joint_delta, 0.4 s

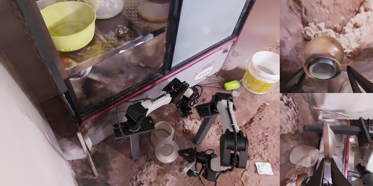R joints 158 168 67 -29 71 41, -135 -2 280, 55 80 -24, 14 20 97, 15. L joints -62 198 145 -38 0 14, 212 -180 91, -1 2 -100, -97 -23 1, 94. Camera -484 321 1423, 57 -15 -81, -25 -97 0

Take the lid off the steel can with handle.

R500500500500500500496 L512480493535501499501
